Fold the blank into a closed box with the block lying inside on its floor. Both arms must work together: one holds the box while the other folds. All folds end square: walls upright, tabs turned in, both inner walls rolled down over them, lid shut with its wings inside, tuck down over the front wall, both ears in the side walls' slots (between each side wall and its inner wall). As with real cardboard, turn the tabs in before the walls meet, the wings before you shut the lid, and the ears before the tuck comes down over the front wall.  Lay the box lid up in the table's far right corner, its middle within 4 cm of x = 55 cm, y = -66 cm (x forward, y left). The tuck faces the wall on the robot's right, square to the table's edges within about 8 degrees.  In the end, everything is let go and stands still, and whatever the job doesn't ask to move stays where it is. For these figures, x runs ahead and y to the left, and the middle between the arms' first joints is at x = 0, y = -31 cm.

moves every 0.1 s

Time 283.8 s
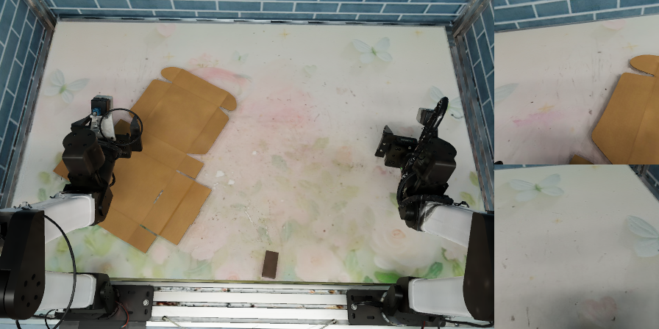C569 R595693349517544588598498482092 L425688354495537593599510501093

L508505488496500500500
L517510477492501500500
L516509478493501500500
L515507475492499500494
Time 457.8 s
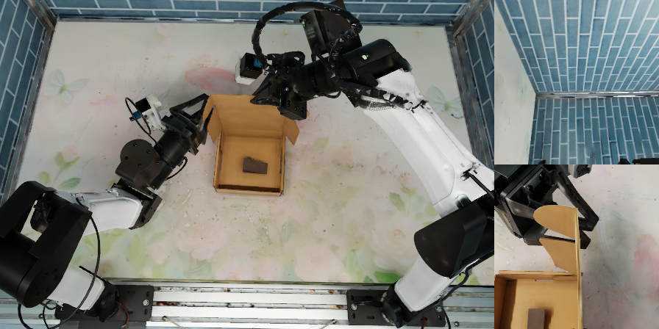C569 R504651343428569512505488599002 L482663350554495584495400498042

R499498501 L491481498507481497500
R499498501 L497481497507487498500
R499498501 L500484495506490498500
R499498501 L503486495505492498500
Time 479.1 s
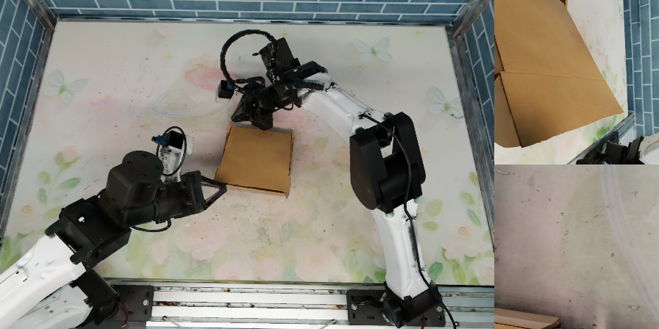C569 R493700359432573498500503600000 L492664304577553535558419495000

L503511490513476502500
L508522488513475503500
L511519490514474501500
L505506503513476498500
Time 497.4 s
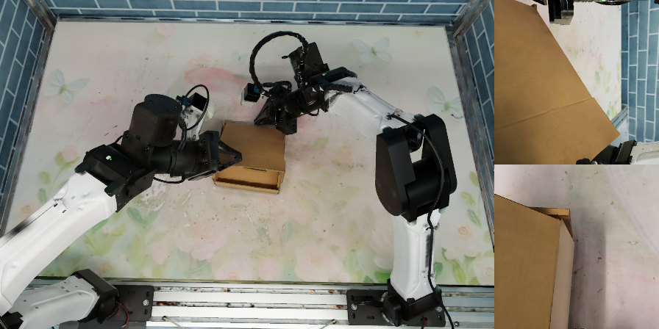C569 R506699357432573501505503600000 L498662319580556521558418496000

R479502510 L490502500497505500500
R481503508 L495501498498505500500
R483503507 L499501497498504500500
R484502507 L500500497498503500500
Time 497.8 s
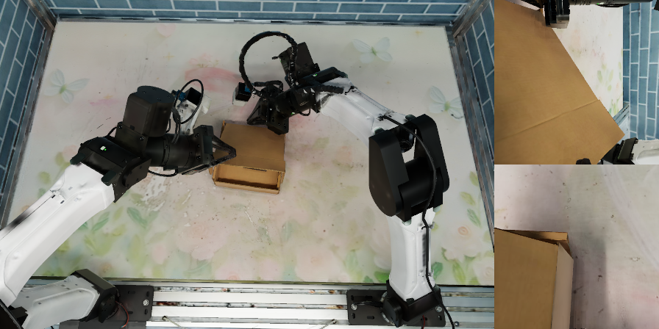C569 R502699357433574501506504600000 L496662321581556519558419495000

R484501506 L501500499498503500500
R484501506 L500500499
R483501506 L500500500
R486501507 L500501497
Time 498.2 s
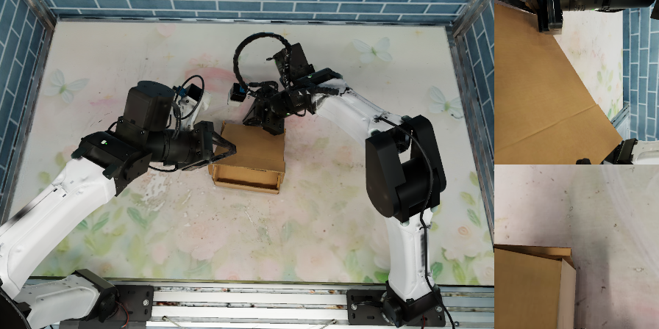C569 R499699356433574502506503600000 L496661322581556518558419494000

R488502507 L501501496
R491502507 L501501494
R492503508 L501501495
R492503507 L501501495
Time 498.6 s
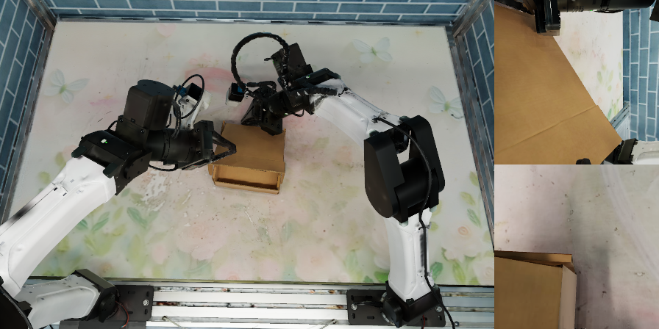C569 R499699356433574502506504600000 L496661322581556518558419494000

R492503507 L501501495
R494502506 L500501495
R496500504 L500501496
R498500502 L500500498
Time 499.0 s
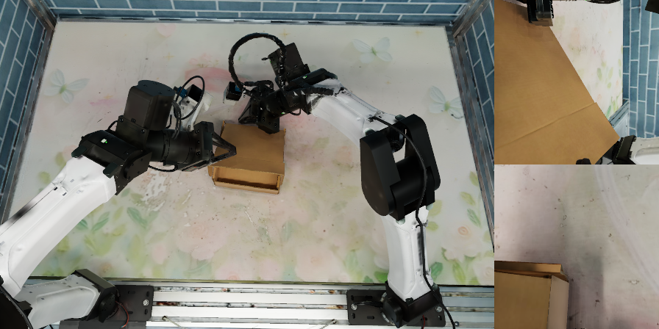C569 R497700358432573503507502600000 L496661321581556516558419495000

hold
hold
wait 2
L499506495501499501500
L497513489501499502500
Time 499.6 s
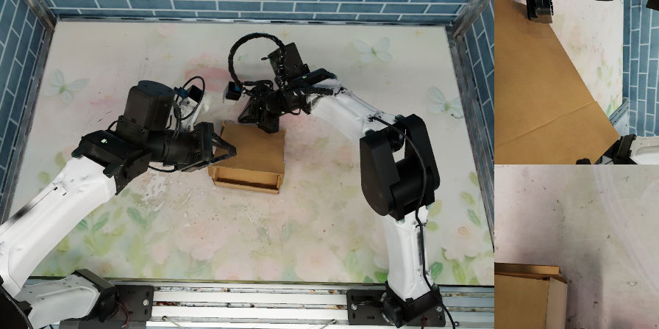C569 R497700358432573503507502600000 L496662321581557516558419495000

L495522484501499504500
L494527481502498506500
L495528483504498508500
L496530485506498509500
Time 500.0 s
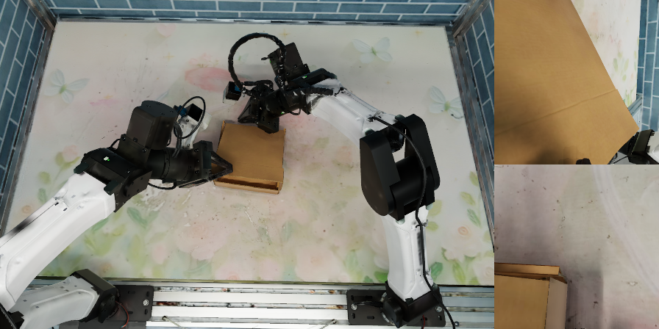C569 R497700358432573503507502600000 L494670314578561515562422496000

L496531489506497510500
L496532491507496511500
L496532493507496511500
R500500500 L496532494507496511500
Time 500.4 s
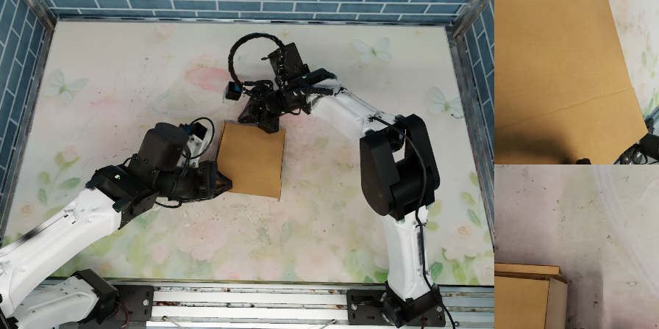C569 R497700358432573503507502600000 L494680309571568517570429493000

R499499498500501500500 L496532497507496511500
R499499497500503500500 L497533499507495511500
R499499496 L497535501507495511500
R500499494 L497538501506495512500
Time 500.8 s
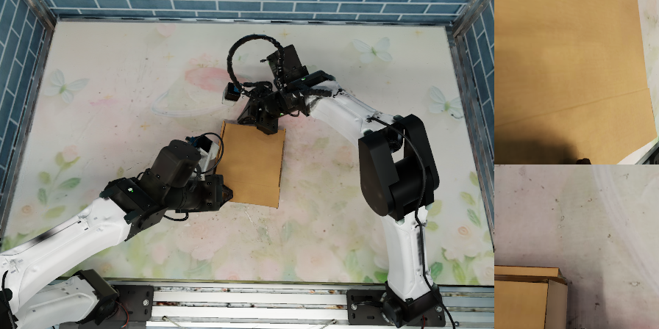C569 R496701358433574504508503600000 L494689307563574521577437490000

R501496495 L497533501505495509500
R501493497 L498527501504495506500
R502492496 L499522501504495503500
R502492496 L499521500503496502500
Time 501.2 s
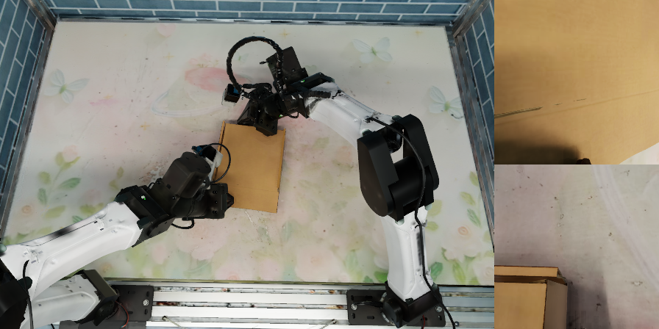C569 R496702358433574504509502600000 L494696306559577524581442489000

R502492496 L499522499502496502500
R502492496 L498521500501496501500
R501493497 L498522499501496501500
R500494498 L498522499501497501500
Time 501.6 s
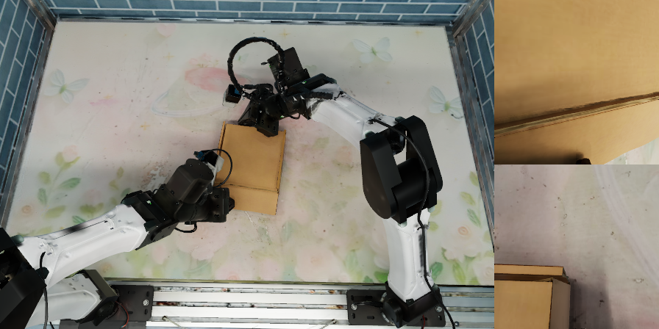C569 R497701357433574505509502600000 L494701306558577525581442489000

R500496499 L496518497501497501500
L495514497501497500500
L496509502501497500500
L497507508500497500500
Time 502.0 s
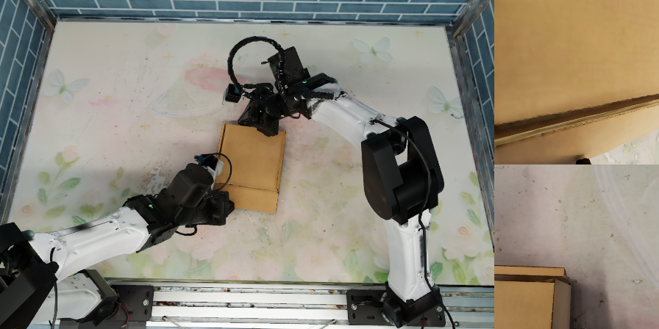C569 R497700357432573505509502600000 L494705305559577525581442488000

L498507512500497501500
L498506515500497501500
L499502518502498501500
L500500519
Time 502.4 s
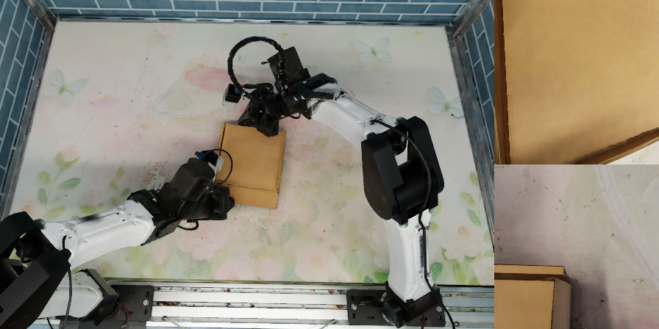C569 R497700357432574505509502600000 L494706309558578525582443490000

L500499519
L500499520
L499499519
L499499521
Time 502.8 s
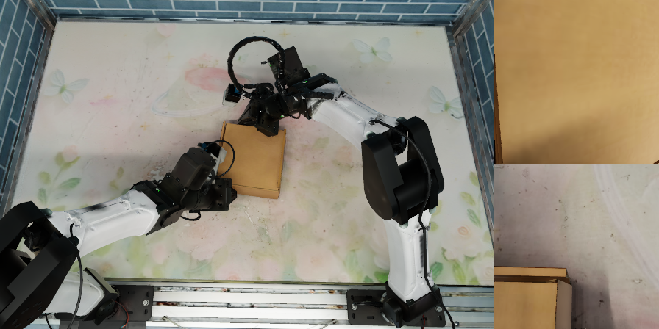C569 R497700357432574505509502600000 L495705312559577524581442489000

L498500516
L498499514502497501500
R500502497 L497498513503497500500
R499502497 L497498513504496500500
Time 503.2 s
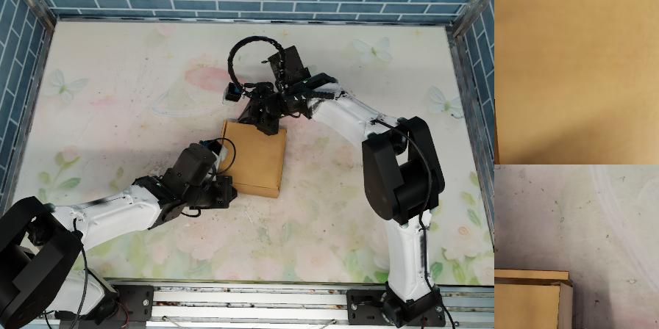C569 R497699358432573507510500600000 L495706313559578521581442489000

R499502497 L496497507504496501500
R500502497 L495495501504496501500
R500502497 L493494495504496501500
R500502497 L492494491504496501500
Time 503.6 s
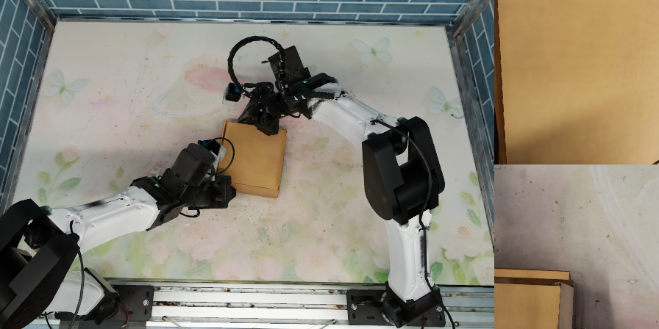C569 R497699357432573506510501600000 L494705313558578524581442489000

R499502498 L493496488503497500500
R499502499 L494500489
L496502487
L497501487
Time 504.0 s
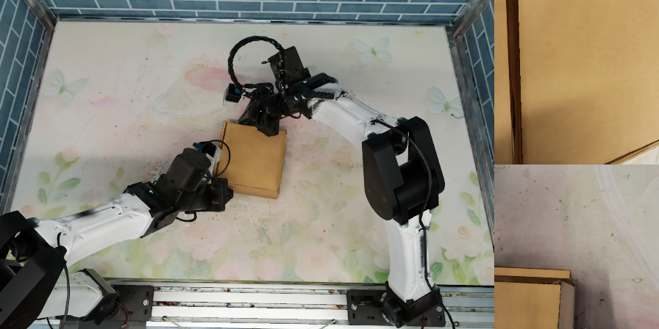C569 R497700357432574505509502600000 L493703312558577527581442489000

L498500485
L497501485
L496503485498498501500
L495504488498498502500
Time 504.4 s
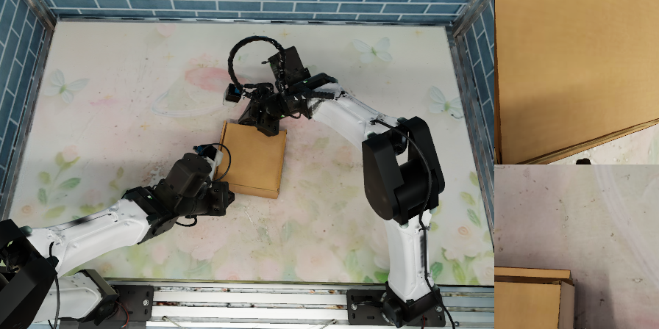C569 R497700357432574505509502600000 L494702310559576527580442488000

L494505490497498502500
L494506491497498502500
L494506491497498502500
L495506491498498502500
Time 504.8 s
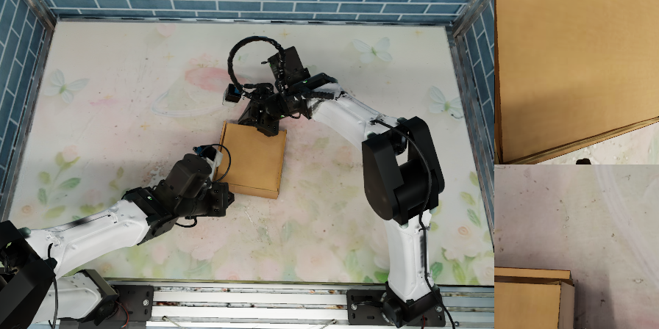C569 R497700357432574505509502600000 L494702310559576527581442488000

L495506492498498502500
L495505493
L497504495
L498502497
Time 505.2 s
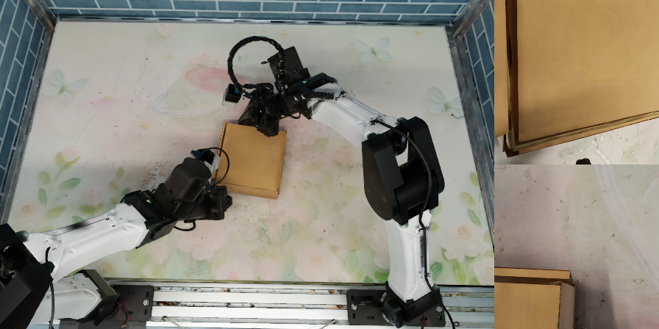C569 R497700357432574505509502600000 L493703308557577527582443490000

hold
hold
hold
hold
hold
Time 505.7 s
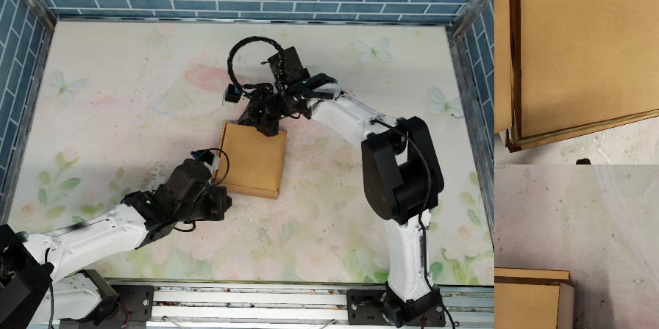C569 R497700357432574505509502600000 L493703307557578527582443491000

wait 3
R506499504
R512499507
R526499506 L510500502
R539498502 L520499502
R544498500 L524499504501500499500
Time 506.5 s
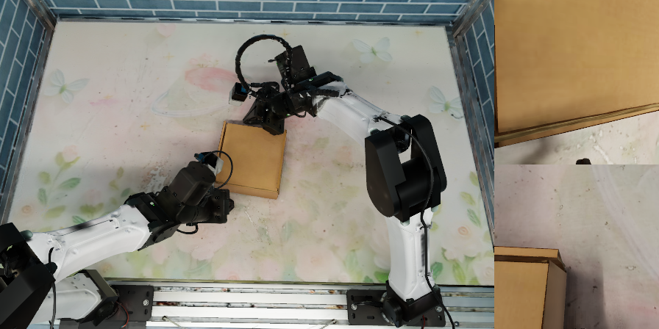C569 R502702358432573504509503600000 L495704306556579525582444490000

R549496494500501499500 L534496508502499498500
R546486492 L540494510504497498500
R545480492504500502500 L545493510504497498500
R531480495504499502500 L533493510504497497500
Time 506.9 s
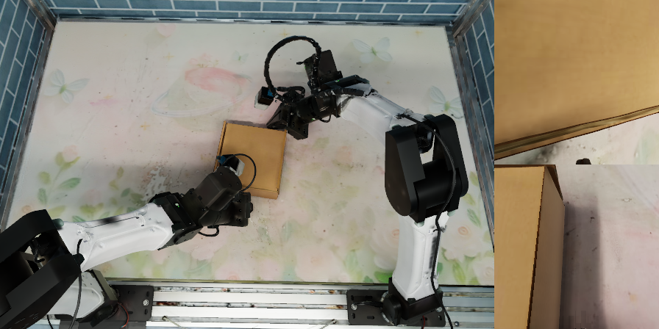C569 R516703357433574505512505599000 L506704305557578525582445487000

R527484494503499501500 L527495511503496497500
R523487493 L525497509503496498500
R520488490 L525498509503497498500
R514487489 L522497512503498498500
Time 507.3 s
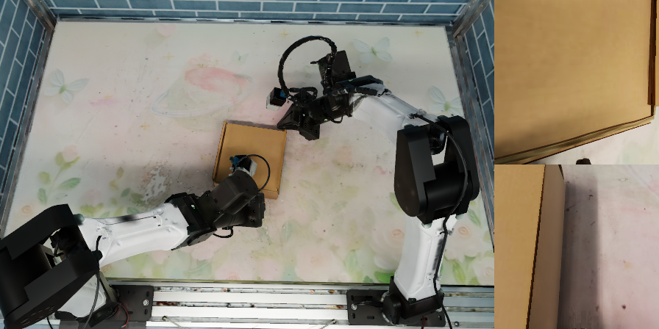C569 R521703356433574504511504599000 L512704305557578527582444488000

R511486488 L515497517502497498500
R507486489 L511497519502497498500
R506486492 L508497519501498498500
R505487496503500501500 L506498520
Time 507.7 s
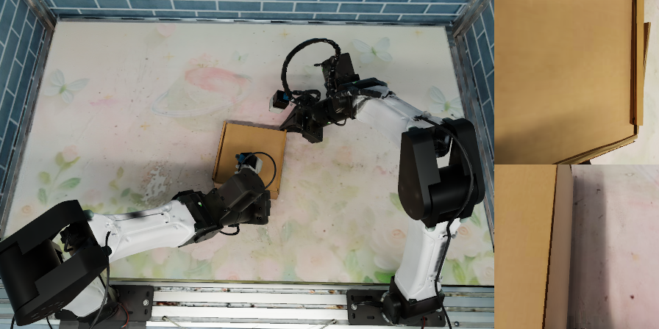C569 R522702354433574504511504599000 L515704307557577528582444488000

R505488496 L506498520
R505488497 L506499515
R505487498503500501500 L505499514
R504487499503500501500 L505500514
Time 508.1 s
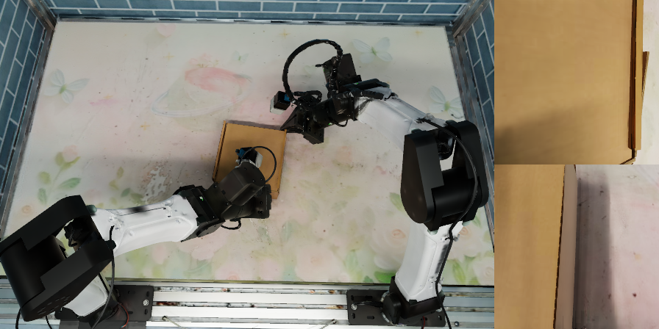C569 R523700353433574505510503599000 L515703310557577529582443489000

R503492499 L505500516
R503499499 L504500514
R502503499 L503500512
R501504498 L503500511
